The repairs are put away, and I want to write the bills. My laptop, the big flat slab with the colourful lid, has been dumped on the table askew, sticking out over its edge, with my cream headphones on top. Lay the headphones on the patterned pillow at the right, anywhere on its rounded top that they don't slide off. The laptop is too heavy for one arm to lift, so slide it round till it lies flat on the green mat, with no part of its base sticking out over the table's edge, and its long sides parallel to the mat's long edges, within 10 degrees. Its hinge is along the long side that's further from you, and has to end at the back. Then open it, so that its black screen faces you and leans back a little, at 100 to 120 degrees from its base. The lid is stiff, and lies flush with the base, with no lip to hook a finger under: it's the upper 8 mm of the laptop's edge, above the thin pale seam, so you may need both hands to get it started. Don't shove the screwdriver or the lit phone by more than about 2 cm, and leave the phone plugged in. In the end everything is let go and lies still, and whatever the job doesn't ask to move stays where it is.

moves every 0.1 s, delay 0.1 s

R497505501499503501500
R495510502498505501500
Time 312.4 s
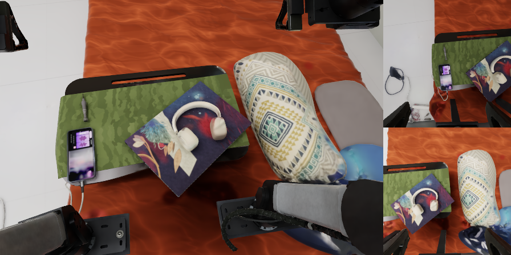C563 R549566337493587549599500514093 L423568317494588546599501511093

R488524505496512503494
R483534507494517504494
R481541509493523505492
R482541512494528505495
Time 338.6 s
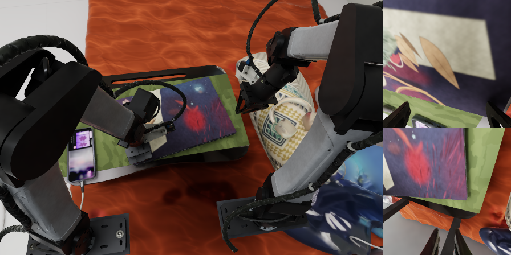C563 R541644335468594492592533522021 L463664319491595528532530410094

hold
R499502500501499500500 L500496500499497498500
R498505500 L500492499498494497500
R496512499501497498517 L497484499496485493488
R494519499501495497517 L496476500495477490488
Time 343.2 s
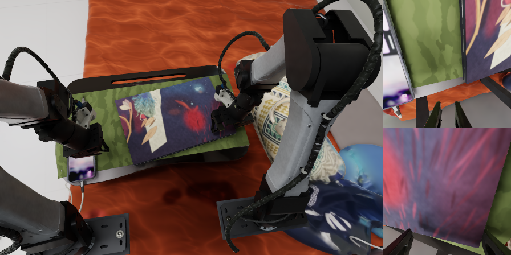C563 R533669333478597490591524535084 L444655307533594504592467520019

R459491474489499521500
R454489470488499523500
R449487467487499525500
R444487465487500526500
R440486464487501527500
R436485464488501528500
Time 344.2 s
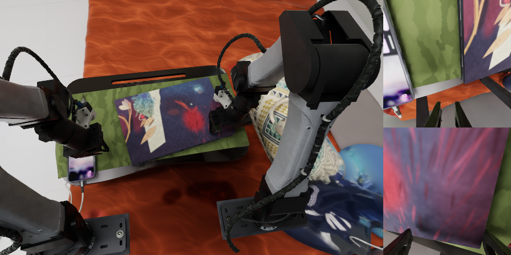C563 R532670333481598494593520531085 L444655307533594504592467520019

R436483466487498531500
R500500500500500500500
R500500500500500500500
R498500499
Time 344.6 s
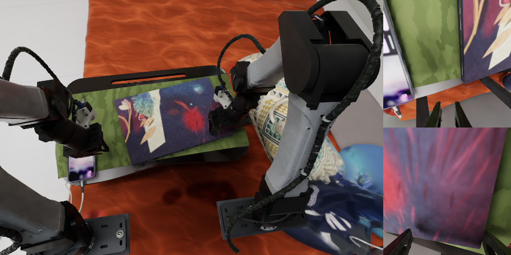C563 R532670333481598494593520531085 L444655307533594504592467520019

R497500499
R497500499
R490497493497497508500
R482494487493494514500
R474492481491494518500
R466489476489495522500
R459487472488496525500
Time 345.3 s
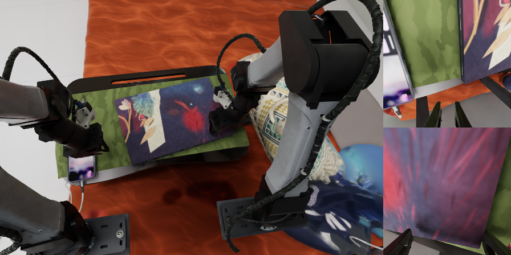C563 R532670333481598492592521534085 L444655307533594504592467520019

R452485467485497529500
R452485468485497528500
R453485468485498528500
R453485468486498528500
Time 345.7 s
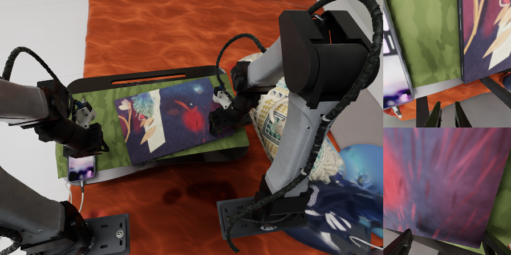C563 R532670332481598492591521535085 L444655307533594504592467520019

R453485468486498528500
R453485468486498528500
R453485468486498528500
R453485468486498528500
R453485468486498528500
R449483466485498530500
R446482463484498532500
R442481461483498533500
R439479460482499535500
R440479460482499535500
R440479460482499535500
R440480460482499535500
R441480460482499535500
R441480460482499535500
R442480461482499535500
R442480461482499535500
R438479461483499535500
R439479461483499535500
R440480461483499535500
R440480461483499535500
R440480461483499535500
R441480461483499535500
R441480462483499535500
R438479462484500535500
R438480462484500535500
R439480462484500535500
R440480462484500535500
R440480462484500535500
R441480462484500535500
R437479463484500536500
R438480463484500536500
R438480463484500536500
R439480463484500536500
R439480464484500536500
R440480464484500536500
R436479464485501536500
R437479464485501536500
R438479464485501536500
R438480464484500536500
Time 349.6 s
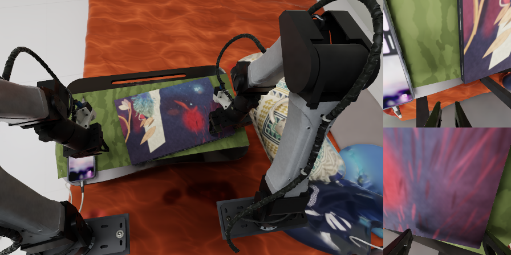C563 R532670332481598493592521534085 L444655307533594504592467520019

R439480464484500536500
R439480465484500536500
R435479465485501537500
R436479465485501537500
R437479465485501537500
R437479465485500537500
R438479465485500537500
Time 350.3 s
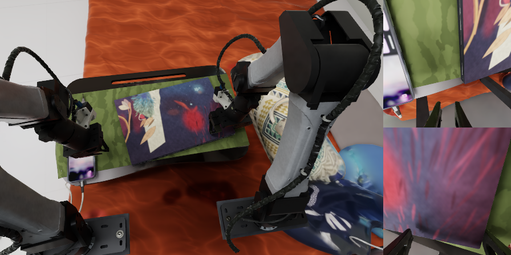C563 R532670333480598493592521533085 L444655307533594504592467520018

R438479466485500537500
R439480466485500537500
R436479466486501537500
R436479466486500537500
R437479467486500537500
R437479467485500537500
R438479467485500537500
R438479467485500537500
R438479467485500537500
R436479468486500537500
R436479468486500537500
R437479468486500537500
R438479468486500537500
R435479469486500538500
R436479469486500538500
R436479469486500538500
R437479469486500538500
R436479470487501538500
R436479470487501538500
R437479470487500538500
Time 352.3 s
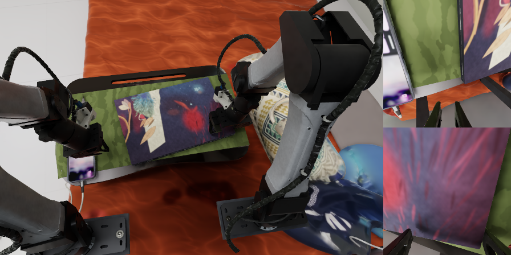C563 R532670333480598494592521532085 L444655307533594504592467520018

R435479470487500538500
R435479471487500538500
R436479471487500538500
R436479471487500538500
R434478471488500538500
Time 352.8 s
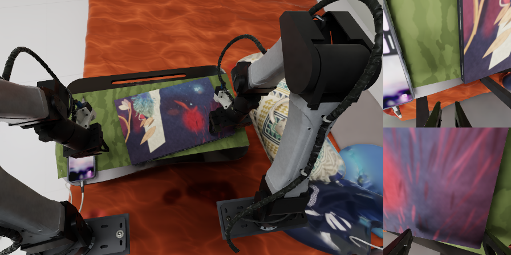C563 R532670333480598494593521532085 L444655307533594504592467520018

R434478472488500538500
R435479472488500538500
R436479472488499538500
R436479472488499538500
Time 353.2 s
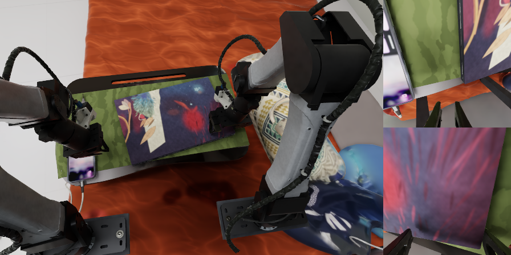C563 R532670333480598495593521531085 L444655307533594504592467520018

R436479472488499538500
R436479472488499538500
R437479472488499538500
R437479473488499538500
R438479473488499538500
R500500500500500500500
hold
R499500499
R498499499
R498499499
R498499499
R498499499
R498499499
R498499499
R498499499
R498499499
R498499499
R498500499
R498499499
R498499499
R498500499
R498500499
R498499499
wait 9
R500499500 L502501500501503502500
L505501501502506503500
R503498501 L509502502504515507512
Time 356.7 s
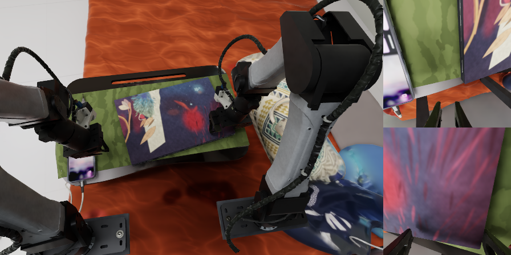C563 R532670333480598495593521531085 L444655306532595503593468518021

R506497502 L513502505507524510512
R509496503 L515503507509530512517
R512495504 L515503508510533514510
R514494505 L514504508510534515515
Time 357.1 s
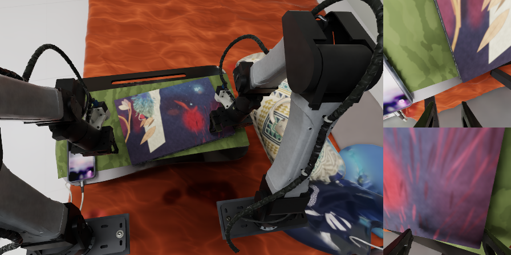C563 R532669333477597494592524531085 L450656306524597501597476492039

R515493506 L514504509511535515510
R517492508500501498490 L513503510511535515515
R519491509501501498490 L513503510511535516510
R519490510501502498483 L514503511511535516516
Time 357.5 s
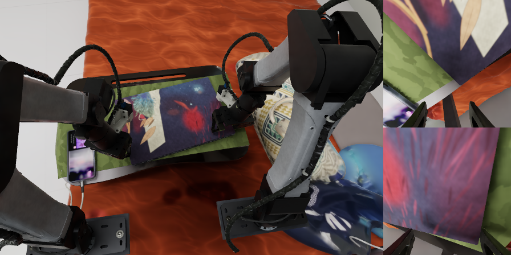C563 R534668333473596492591528530075 L455657307512599503590490457058

R518489510501501498488 L514503511511535516511
R517487510501501498483 L514503511511535515516
R519487512502501498489 L514504511511535515510
R522487515503502497484 L513506511511535515515
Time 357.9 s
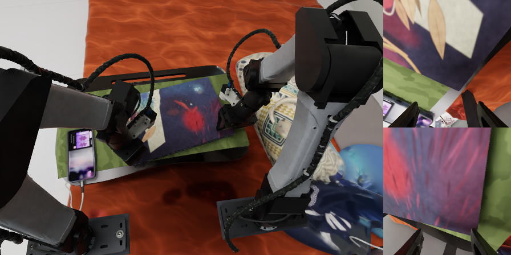C563 R534665332468594488590534527054 L461658309501600510569506428078

R523488516504502496489 L513507510510535516510
R523488515504501496483 L511511510509531515511
R522488515504501496489 L509514509508526513506
R523489515503501496486 L505518509506517509500
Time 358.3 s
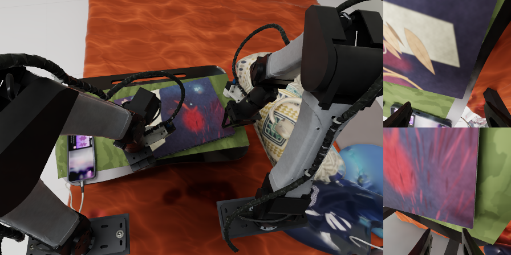C563 R536662333464592488589538524033 L466660310494598518540519411093

R523490515504501495491 L502521509504510505500
R522491513504501495490 L501520509503505503500
R521493511503500494495 L502518508503503501500
R520494511504500493495 L502513507503502501500
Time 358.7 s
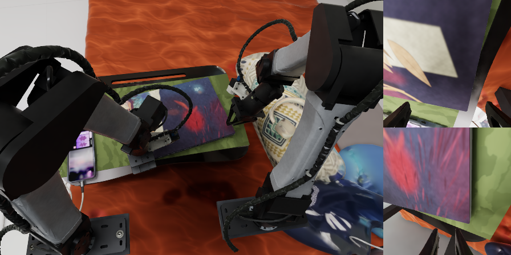C563 R537660333461591487588541522020 L466666311491598520533522408093

R520495513504500493500 L502510506503501501500
R519497512505500493500 L501507505
R519497513505500492500 L500505503
R519498513505500492500 L500504502
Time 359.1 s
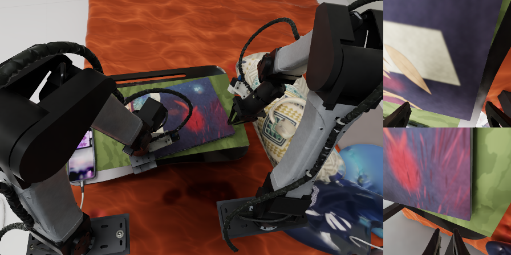C563 R537659333460591487588542522018 L466667312492597522533523408093

R519498513505500492500 L500504501
R518499511505500492500 L500504501
R515500507503499493500 L500504501
R510502504502499494500 L500503500
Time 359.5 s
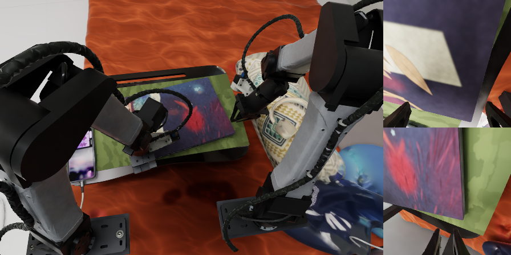C563 R541658336463592490590538523018 L466668312491597522533524408093

R506503503501499496500 L501502500
R504502502
R501501502
R500501502
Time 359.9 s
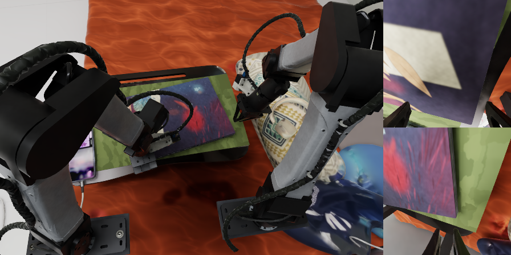C563 R542659336467594490591535524018 L466668312491597523532524408093

hold
hold
hold
R499501499
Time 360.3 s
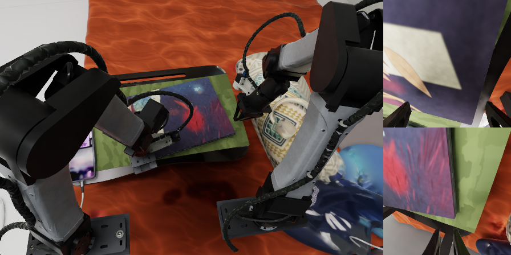C563 R543659337467594491591534524018 L466668312491597523532524408093

R499501499
R499501499 L499500504
L497500508
R499501499 L497499513501500500500
L497496519503500500500
L497492525507499500500
L497490528510498501500
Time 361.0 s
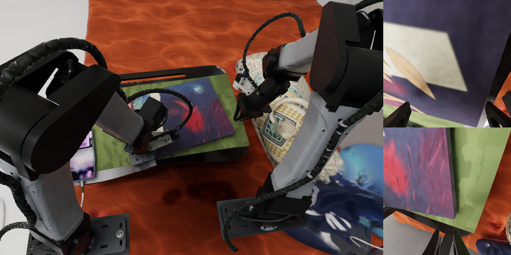C563 R543659337467594491591534524018 L466668315490597523531525408093

L496487533513498502500
L495482542517496503500
L493478550521495504500
L491474558524494504500
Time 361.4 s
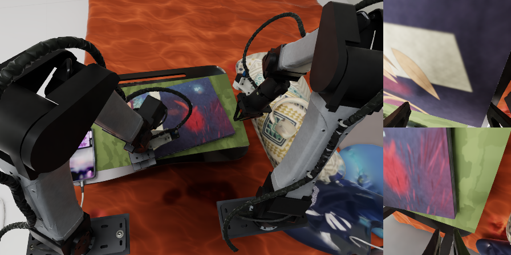C563 R542658337467594491591535524018 L466668315490597524531525408093

L489471564526495504500
L486469571528496505500
L486469570528496505500
L487468570528495505500
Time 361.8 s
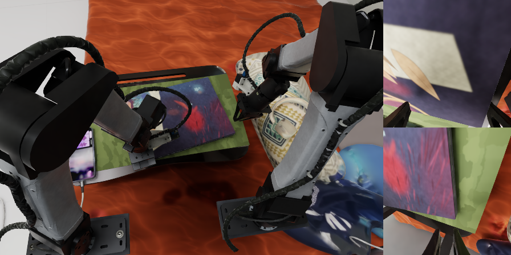C563 R542659337466594491591535524018 L466668315492597523529524407094

L487468570529494506500
L487468570529493506500
L487468569529493506500
L487468569529493506500
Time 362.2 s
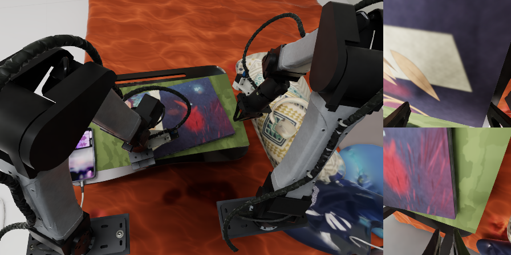C563 R542659337466594491591535524018 L466668315493597522529524407094

L487468569529493507500
L487468569529493507500
L487468569529493506500
L487468569529493506500
L487468570529493506500
L487468569529493507500
L487468569529493507500
L500500500500500500500
hold
L499499502
L498499503
R498502499500499500509 L498499503
R495505498500497500509 L498499503
R490512496500494500531 L499499503
R484518495500490500526 L499499503
R484521494500490500518 L499499503
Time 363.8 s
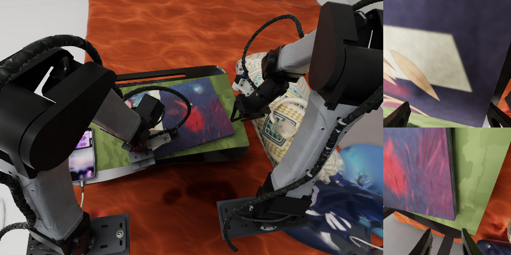C563 R541661337466594490590535526051 L466668315493597522529524407094

R485522493501492500505 L499499503
R490519495501495499500 L499499503
R493517496501497499500 L499499503
R495512498 L499499503
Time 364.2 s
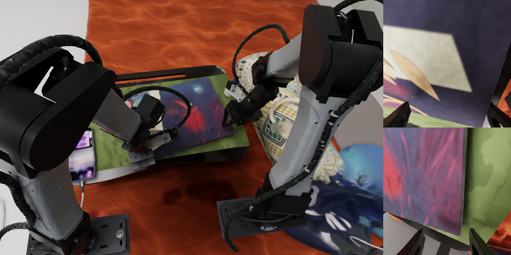C563 R538667336467594488588535531056 L466668315493597522529524407094

R496509497 L499499502
R497506496 L499499502
R497504495 L499499502
R497503494 L499499502
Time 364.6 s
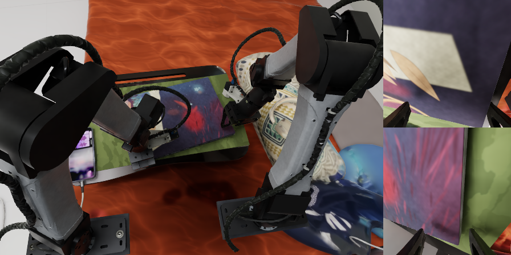C563 R538669336467594489588535531056 L466668315493597522529524407094

R497503493 L499499502
R497503494 L499499502
R497502495 L499499502
R499501497 L499499502
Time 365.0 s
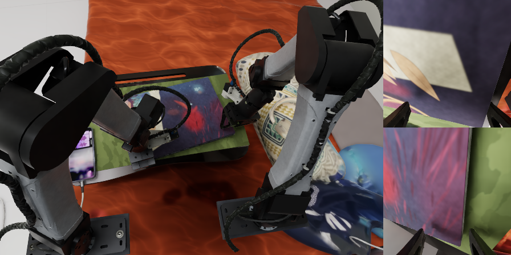C563 R537669335467594488588535532056 L466668315493597522529524407094

R500501498 L499499502
L499499502
L499499502
L499499502
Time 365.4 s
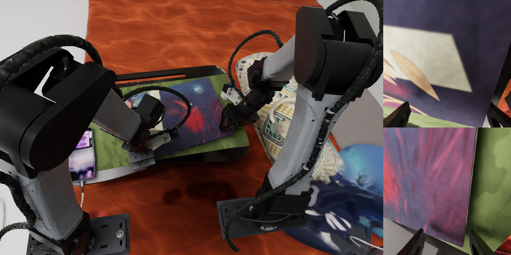C563 R537669335467594488588535532056 L466668315493597522529524407094

L499499502
L499499502
L499499502
R495499497499500502500 L498498505502498501500
R489499494498500503500 L497496509503496501500
R483497489496500506500 L496493516506495502500
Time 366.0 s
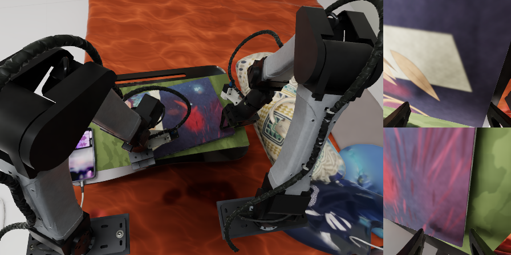C563 R537670334468594487588535533056 L466668315493597522529524407094

R478495485495500509500 L495490524510495503500
R475493483493501512500 L494487531513495504500
R470491477491501515500 L493484538516495504500
R466489474489501517500 L492481544519495505500
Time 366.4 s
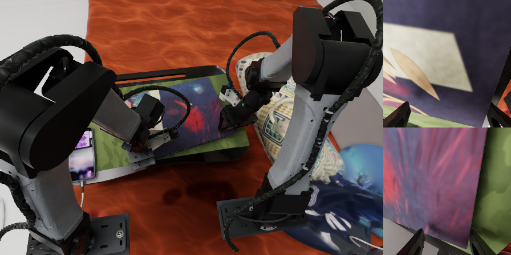C563 R536670334468594487588535532056 L465668315493597522530523408094

R461487470488501519500 L490478550521495505500
R458487470488502519500 L487476555522496505500
R455486471488503519500 L484475560523497506500
R454486473489504519500 L485475563523499505500
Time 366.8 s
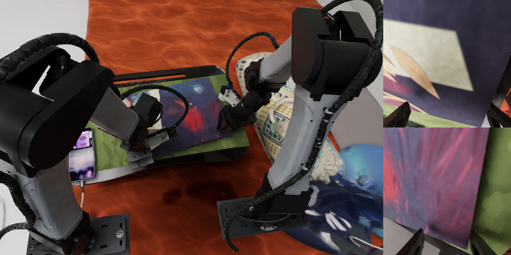C563 R534670333467593486588536531057 L462668317490597523531525408094

R456485476490505518500 L490474564523502503500
R458485480492506518500 L494474565522504501500
R459484482492505517500 L496474566522505500500
R460484484493505517500 L498474566522505499500
